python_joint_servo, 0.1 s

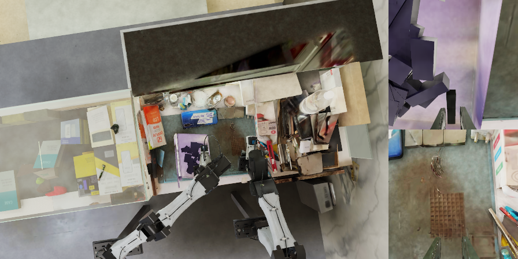R joints 2 81 42 -20 -1 9, 329 -294 76, 51 5 -86, -8 -99 -10, 24. L joints -57 151 139 -77 0 -54, 272 -118 26, 0 -1 -100, -6 -100 1, 17. Camera 401 -88 1298, 4 -1 -100, -15 -99 0
right.servo_j([0.038, 1.415, 0.730, -0.353, -0.026, 0.150])
right.gripper.move(0.024)
left.servo_j([-1.002, 2.642, 2.434, -1.353, 0.003, -0.941])
left.gripper.move(0.017)

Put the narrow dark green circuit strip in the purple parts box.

right.gripper.move(0.023)
left.servo_j([-1.002, 2.586, 2.463, -1.421, 0.000, -0.933])
